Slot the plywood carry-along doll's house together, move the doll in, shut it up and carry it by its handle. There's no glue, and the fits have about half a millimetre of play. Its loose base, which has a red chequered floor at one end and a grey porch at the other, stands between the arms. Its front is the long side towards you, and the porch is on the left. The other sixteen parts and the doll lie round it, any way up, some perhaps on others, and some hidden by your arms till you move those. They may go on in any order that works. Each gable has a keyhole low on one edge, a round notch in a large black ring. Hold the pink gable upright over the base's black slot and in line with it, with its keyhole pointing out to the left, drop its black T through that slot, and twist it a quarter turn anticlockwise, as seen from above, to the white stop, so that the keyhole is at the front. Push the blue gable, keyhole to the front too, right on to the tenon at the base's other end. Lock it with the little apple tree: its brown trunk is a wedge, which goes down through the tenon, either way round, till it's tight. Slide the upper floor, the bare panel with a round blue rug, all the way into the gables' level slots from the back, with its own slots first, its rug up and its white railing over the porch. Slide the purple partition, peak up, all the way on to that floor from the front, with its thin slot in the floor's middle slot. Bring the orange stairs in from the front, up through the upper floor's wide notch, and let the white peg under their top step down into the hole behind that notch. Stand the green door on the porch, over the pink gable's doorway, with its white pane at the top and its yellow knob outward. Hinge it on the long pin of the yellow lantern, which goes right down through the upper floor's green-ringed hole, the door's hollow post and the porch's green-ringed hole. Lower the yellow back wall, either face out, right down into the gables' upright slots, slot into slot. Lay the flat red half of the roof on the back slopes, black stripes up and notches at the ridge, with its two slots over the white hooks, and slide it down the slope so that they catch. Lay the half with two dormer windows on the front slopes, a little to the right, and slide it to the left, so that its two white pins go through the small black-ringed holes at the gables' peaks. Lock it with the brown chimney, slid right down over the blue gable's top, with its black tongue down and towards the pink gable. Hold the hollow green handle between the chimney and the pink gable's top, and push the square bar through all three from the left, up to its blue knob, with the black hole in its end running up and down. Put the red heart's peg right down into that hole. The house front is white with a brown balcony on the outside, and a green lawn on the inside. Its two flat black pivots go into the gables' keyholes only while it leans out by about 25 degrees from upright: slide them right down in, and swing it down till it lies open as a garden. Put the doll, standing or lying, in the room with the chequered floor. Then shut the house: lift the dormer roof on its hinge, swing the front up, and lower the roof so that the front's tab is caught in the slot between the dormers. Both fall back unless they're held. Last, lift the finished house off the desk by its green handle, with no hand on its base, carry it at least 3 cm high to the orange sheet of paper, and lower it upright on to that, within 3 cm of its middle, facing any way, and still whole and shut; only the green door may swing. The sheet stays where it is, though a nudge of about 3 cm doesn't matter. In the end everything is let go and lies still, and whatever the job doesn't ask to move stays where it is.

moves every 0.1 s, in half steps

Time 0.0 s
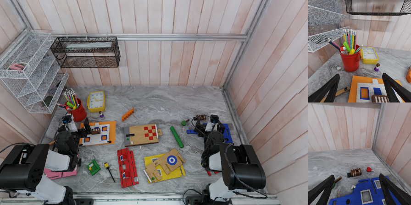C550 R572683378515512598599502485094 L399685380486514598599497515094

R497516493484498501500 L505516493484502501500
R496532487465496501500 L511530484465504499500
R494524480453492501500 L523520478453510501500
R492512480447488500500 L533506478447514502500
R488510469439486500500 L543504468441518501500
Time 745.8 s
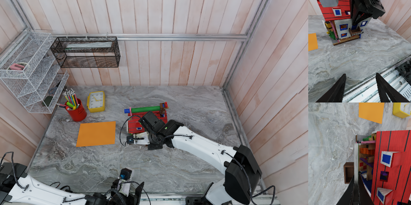C550 R494680349472589536491460591006 L482684304544550575589487457066

R495494513
R492490511
R492488511
R494486511
R494486509
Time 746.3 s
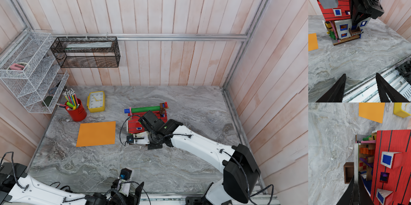C550 R494680349472589536490460591006 L482684304543550575589487457066

R495490507
R495494505
R497496504
R498498502
R498498502
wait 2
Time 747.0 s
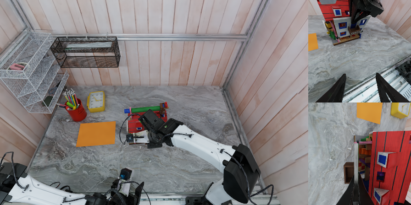C550 R493679350471589537491459591006 L482684304543550575589487457066

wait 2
R498502502500500502495
R497504504501500504495
R497508504
R497512505
R498516508
R498518510
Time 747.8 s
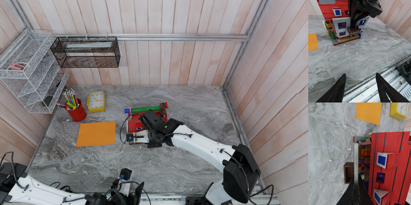C550 R493679351470588536491459591006 L482683304544550575589487457066

R500522510
R500524508500500500495
R503520507
R503514505
R504512503
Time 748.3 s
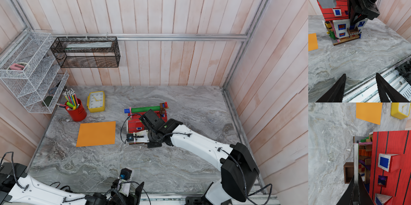C550 R493681352469588536491460591006 L482683304544550575589487457066

R504512503
R504510503
R502512502
R502508502
R502506500
R504504501
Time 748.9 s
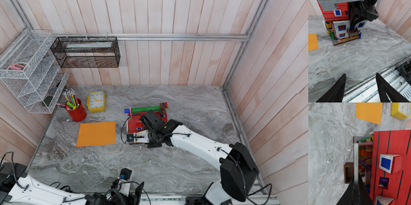C550 R493682352469588536491459591006 L482683304544550575589487457066

R502502498
R502502498
hold
R502502500
R502504500
R502508502
R501510504
R501512504
R499512504
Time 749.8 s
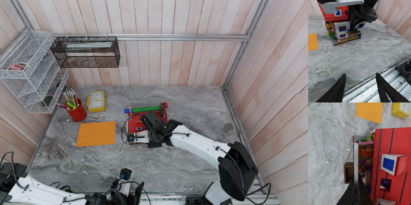C550 R493683353469588536491459591006 L482683304544550575589487457066

R499512504
R499512506
R501514504
R501514504
R502510502
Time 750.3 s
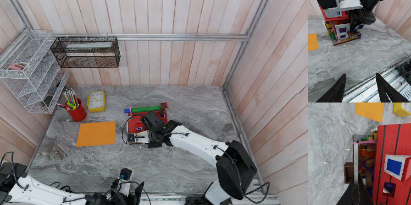C550 R493685354469588536491459591006 L482683304544550575589487457066

R500506500
R500506500
R500506500
R500506500
R500506500
R500506500
R500506500
R502506500
R502506500
R500506500
R502506500
R502506500
R500504500504502499495
R496502499512502500495
R497502495514502501495
R499502496516502503495
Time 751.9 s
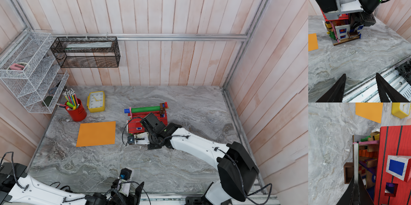C550 R493686353469587539491456590006 L482683304544550575589487457066

R501502494512502500495
R502504492510500500495
R500504490
R501504494
R501502496
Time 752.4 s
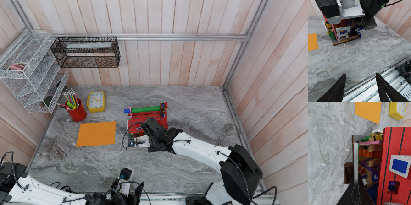C550 R493686352468584544491451587006 L482683304544550575589487457066

R501502496
R501502496
R501502496
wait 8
R500500498502502500495
R500500498506502501495
R500502498508502502495
R502502498508502502495
R500500498508502502495
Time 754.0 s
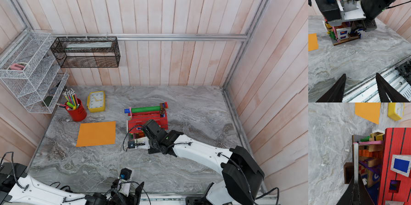C550 R493687351468582547491448585006 L482683304544550575589487457066

R499500496508502502495
R498500498508502502495
R500500498508502502495
R500500500510504502495
R498498500512504502495
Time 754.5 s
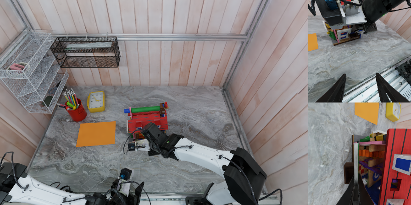C550 R493688350467579551492444582006 L482683304544550575589487457066

R501500496510502502495
R504504493508502502495
R504504491506502499495
R504502493
R503502495
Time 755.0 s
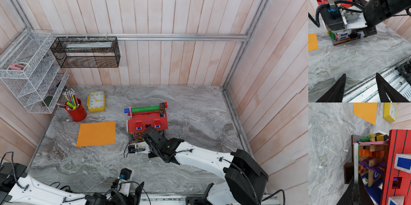C550 R493688349467577555492440579006 L482683304544550575589487457066

R505502495
R505502495
R505500497
R505500497
R505500497
R505502497
R505500497
R505500497
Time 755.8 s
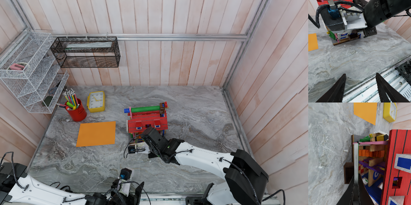C550 R493688349467576555492439579006 L482683304544550575589487457066

R505500497
R505500497
R505502497
R499496504509502504495 L478494496501500504500
R494490511523502509495 L458486494500498508500
R495492507533502511495 L433482497498496508500
R493490505536504511495 L422478501
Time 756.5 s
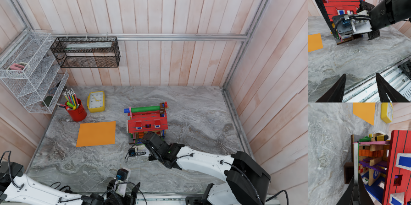C550 R493689348466571561493433574006 L477682304542551575590489458066

R492488509533504511495 L425484508498496502500
R493488507529504510495 L428500512
R493490507525502509495 L434516513498498508500
R493490505523500509495 L441520511500498510500
R493490507521502508495 L451516509498500508500
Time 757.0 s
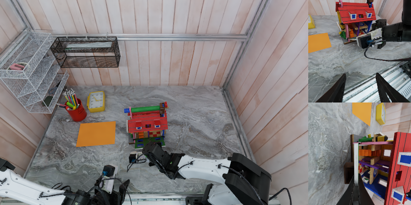C550 R494692345465562570494424565006 L467679305541552575590486460066

R493492505515500507495 L462516505499500506500
R493494503511500504495 L469518504
R497498504507500504495 L475518503
R498502502506498501495 L477518504
R498506500 L477516502497502504500
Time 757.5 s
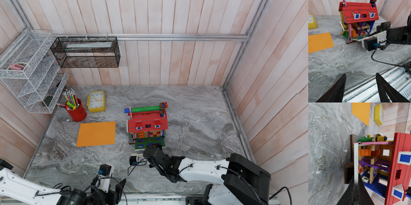C550 R494692345464559573495421561006 L464679306541552575591486460066

R498506500 L479516502
R498506500 L484516501
R498504502 L486518499
R498504502 L488518500499502506500
R498504502 L488518500499502506500
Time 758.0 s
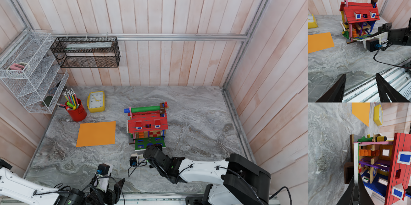C550 R494693345464558573495421560006 L462680306541552575591486460066

R498504502 L490514500
R498504502 L495508497
R498504502 L498504498
R498504502 L498504498
R496502499
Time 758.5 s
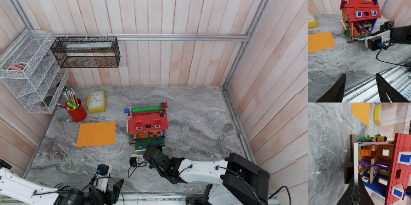C550 R494693344464558574494420560006 L461681306541553574591486460066

R496502499
R496502499
R496502499
R496502499
hold
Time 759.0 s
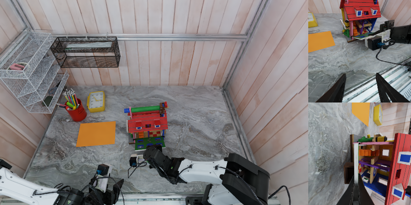C550 R494693345464557574494420560006 L461681306541553574590486460066

hold
R500502498500500498525
R502502498498500498525
R506496489500502500519
R509484484
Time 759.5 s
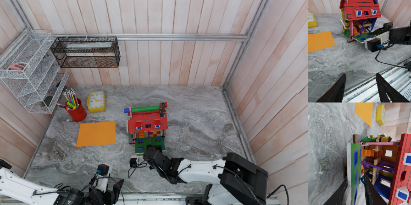C550 R494695344465559572493421561030 L461681306541553574590487460066

R511484476503504505500
R510482471505504507500
R505486473507506507500
R505490476509506508500
R501498484509506508500
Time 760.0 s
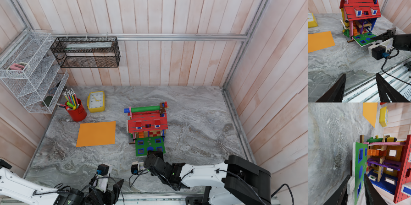C550 R495698337464561571491422562030 L461681306541553574590487459066

R498500491510506510500
R494504499510506512500
R494508501508506510500
R493506503508506510500
R491502504508506510500
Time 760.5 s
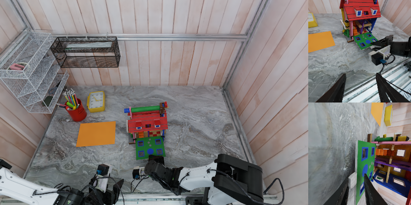C550 R496705335464561571491423563030 L461681306541553574590487459066

R491498506510504510500
R490494508510504510500
R490492508510504510500
R490492508509504508500
R490486508509504508500
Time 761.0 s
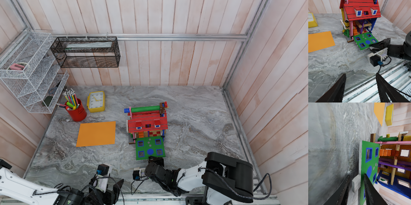C550 R496709335463560571493422562030 L461681306541553574590487459066

R495490505507504505500
R499496504506504501500
R504502503504504499500
R504504503
R506504501
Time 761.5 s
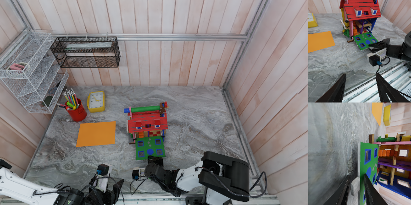C550 R495709336463558573495421560030 L461681306541553574590487459066

R506504501
R506504499
R506504499
R506504499
R508504500
R506502499
R508504500
R506504499
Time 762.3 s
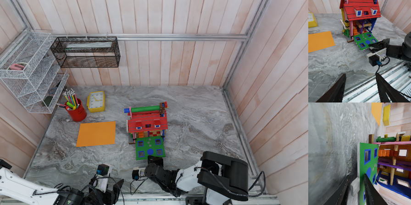C550 R495709336463557573495420560030 L461681306541553574590487459066

R506502499
R506502499
R506502499
R504502499
R504502499
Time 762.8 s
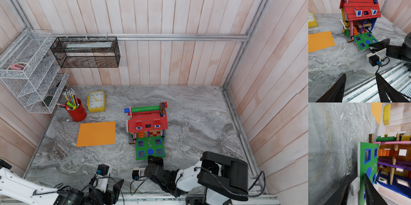C550 R495709336464557574495420560030 L461681306541553574590487459066

R504502499
R504502499
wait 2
R521498486499502496500
R539496469496506489500
R543480458495508493500
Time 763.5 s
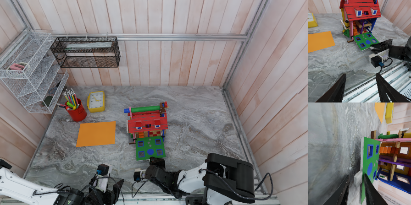C550 R498709334466559573493421560030 L461681306541553574590487459066

R535464458494510501500
R516448483491520516512 L501494494505502507500
R499436506488530530512 L502488490507506516500
R481432525486538540507 L520492494513512525460
R471430533485540546500 L537492499517516528460
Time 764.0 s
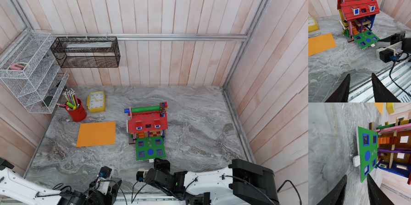C550 R504702329474565572504426568042 L462682305539555574589498455037

R476434538485542546500 L547506509518520532460
R476438540485542546500 L554514517520522533479
R474438538484540548500 L554518525520522534490
R474438538484540548500 L552526527521524537500
R474440538484540548500 L545530529521524539500
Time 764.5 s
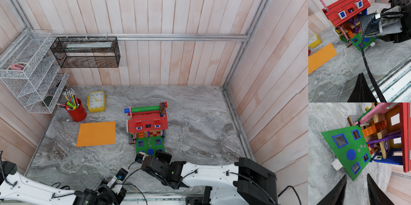C550 R505694336484567572537436568042 L468687309534554577580526446002

R474440538485540546500 L540534532520524541500
R475440536485540546500 L540530532519524540500
R475442536485538544500 L540528532519524540500
R479442535485538544500 L539526530519524540500
R479442535485540544500 L537526530519524540500
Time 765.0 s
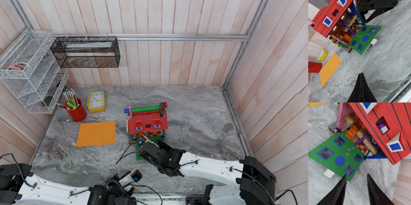C550 R506685342490572569565452559042 L473693316529553580561554442002

R479440533485540544500 L535524529519522540500
R479438533485540544500 L535522529519522540500
R482436531485540544500 L535518529520520541500
R484436529486540542500 L535514527521520539500
R484436527486540542500 L539510528521520537500
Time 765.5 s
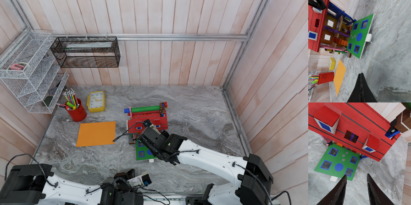C550 R507675347495577564587472541042 L476700321524553582532575442002

R486438528486540542500 L545504529522518535500
R486440530488538542500 L549504530522516531500
R486442530490538541500 L553506531521516527500
R481456523493526533500 L544498525515510515500
R479462524497520528500 L537500528513506509500
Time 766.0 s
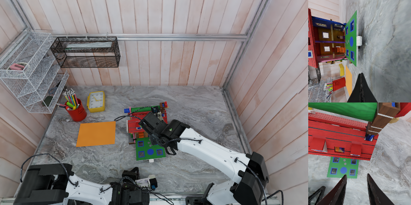C550 R509667350497581559597488521042 L480705324521550584506585448002

R476470528499514526500 L535500527510504502500
R475468534503512525500 L533506527508502500500
R471468531506508524500 L528504522507502497500
R470472529508504522500 L525502519505500495500
R469476531508502520500 L519502518504498493500
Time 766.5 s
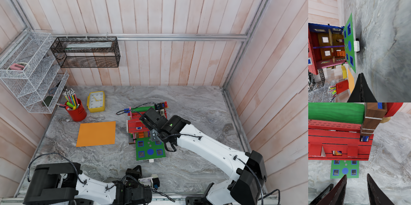C550 R510666352498583556599494512042 L483707327521548585499587451002

R471478533509502518500 L513506517503496495500
R471478535509500518500 L509510516503496495500
R468478537511500518500 L507512516501494496500
R467474534511498518500 L505508515501494494500
R463472531513498517500 L506504513501496494500
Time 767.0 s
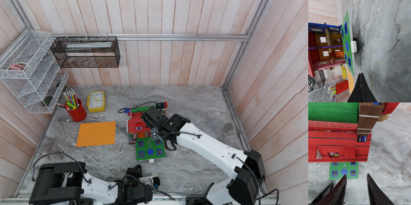C550 R511667353500584554599494510042 L482709329519548585498587451002

R464472529513496517500 L508500510502496492500
R464470529513496517500 L508500510502496492500
R464468529513496519500 L506500509501496494500
R464468529513496519500 L506502509501496494500
R466472526513498517500 L507500507501496494500
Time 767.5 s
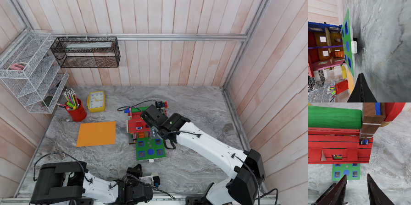C550 R509666355496583556599498510042 L483709329519548586499587451002

R475482522510498512500 L507498504501498494500
R483490513507498507500 L507496504
R490494508 L506494501
R495496503 L504496501
hold
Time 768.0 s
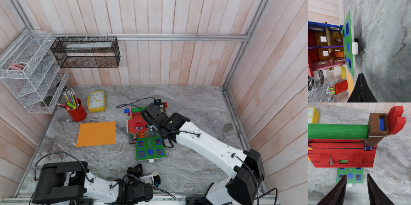C550 R506664357492581559599502511042 L483709330519547586501588452002

hold
hold
hold
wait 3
R495510513502498502500
R489518526504496503500
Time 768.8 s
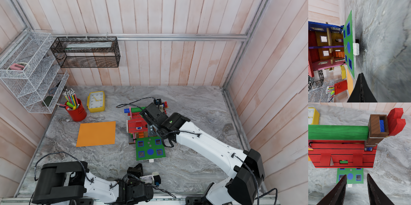C550 R506664358491580559599502511042 L484709330519547586502588452002

R489518526
R489532522
R495540517
R497544516
R499542516
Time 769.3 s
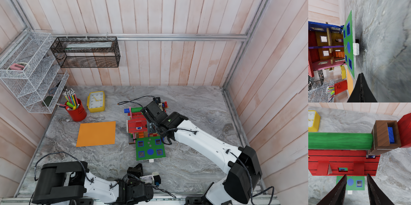C550 R504667362490579561599503512042 L483709330519547586502588452002

R498534512
R501530506498500500500
R502532502496500497500
R504534501495502495500
R506538501495502495500
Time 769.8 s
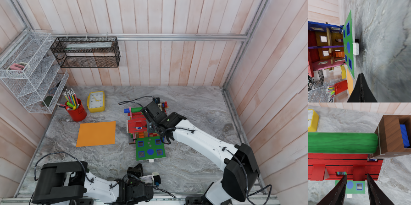C550 R504670364490579560599503512042 L483709330519547586502588452002

R508534502495502495500
R508528500
R506522499
R505520497
R505520497
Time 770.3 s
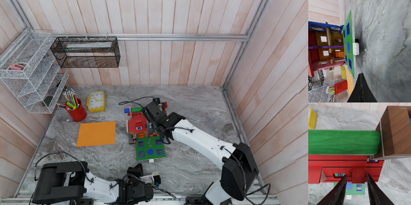C550 R504672365491580560599502511042 L483709330519547586502588452002

R505520497
R505518497
R502512498
R502504498
R500500500
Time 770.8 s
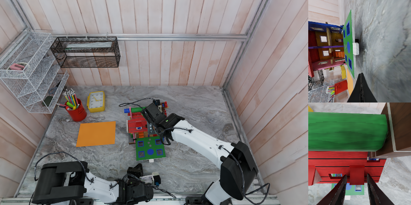C550 R505674364492581559599501511042 L483709330519547586502588452002

hold
hold
R500500500500500500472
R500500500500500500472
R500500498500500500485
R500500498500500500490
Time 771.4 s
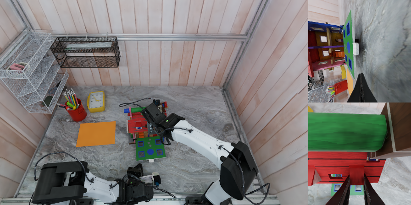C550 R505674364493580559599501511026 L483709330519547586502588452002

R500500498500500500490
R500500498500500500490
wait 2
R504504489486498497490 L508504510500502498500
R509506477473498495490 L516506522
R509502473463498493490 L517510530
R510500471457498491490 L514512533
R510498469455498491490 L513510529
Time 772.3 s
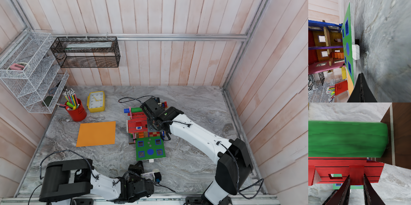C550 R505673364493586550599501511026 L484710334517546587502588453002

R512496470455498491490 L509510524496504499500
R512494470454498493490 L507502516496506501500
R512494470454498493490 L504496511496506501500
R512492472454498493490 L504484513496506501500
R509490475457498491490 L503474517
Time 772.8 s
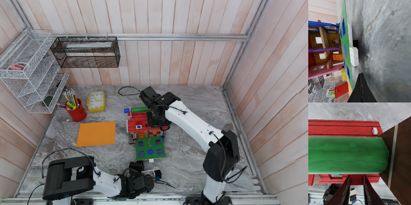C550 R505670363496595530599501511026 L484712337517548586499588452002

R505490487466498495490 L504460523
R501490496476500497490 L507448528499504496500
R501494496484500499490 L508444534499506496500
R501496496490500500490 L508444540499506494500
R501498496494500499490 L508448544499506494500
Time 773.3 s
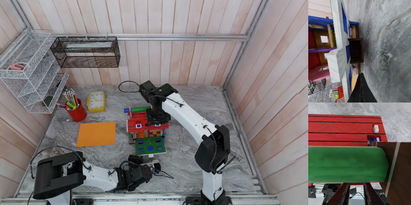C550 R505668363497598518599501510026 L483705343517548586499588452002

R501498496 L509448547499508494500
R501498496 L511452547499508494500
L513454547500508492500
L516464534502508490500
L515468527502508490500
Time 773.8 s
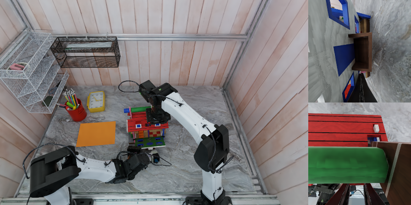C550 R505668363498599517599501510026 L481701352515549586499587451002

L515470525502508490500
L514470523502506488500
L513468525502506488500
L511468525500504488500
L515466519502504488500
